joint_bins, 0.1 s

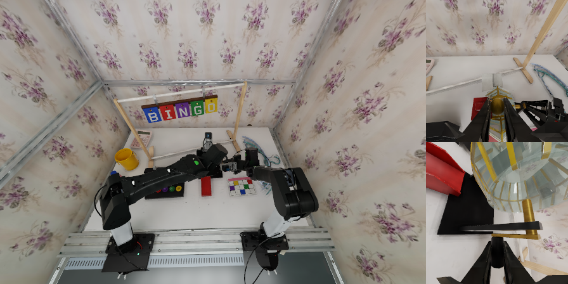R joints 7 100 42 17 -41 -87, 382 -148 81, 49 72 -50, 68 4 73, 18. L joints -58 110 94 -28 -47 -36, 369 -48 230, 88 -1 -47, -2 -100 0, 21. Camera -56 -60 791, 64 -2 -77, -2 -100 1

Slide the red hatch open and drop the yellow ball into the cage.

128 128 128 128 128 128 35 128 128 128 128 128 128 45
